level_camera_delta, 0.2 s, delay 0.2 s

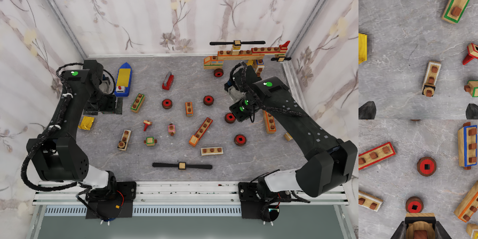R 219 706 395, -2 97 24, 84 -12 53, 30. L -301 709 409, -1 99 11, 100 1 1, 96. Camera 879, -2 88 47, 100 2 0

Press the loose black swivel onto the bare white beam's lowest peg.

R471466456499459489470 L500500500
